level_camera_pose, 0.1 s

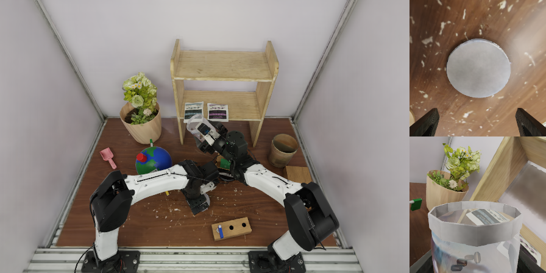R -8 617 545, -62 11 78, 66 -45 60, 77. L -49 825 336, -2 100 3, 52 4 -85, 93. Camera 883, 0 77 64, 100 0 0
R498654386438511578566455560077 L488706334498600503552504415093

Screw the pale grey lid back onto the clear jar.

R498654386438511578566455559064 L489708336499600501552502414094
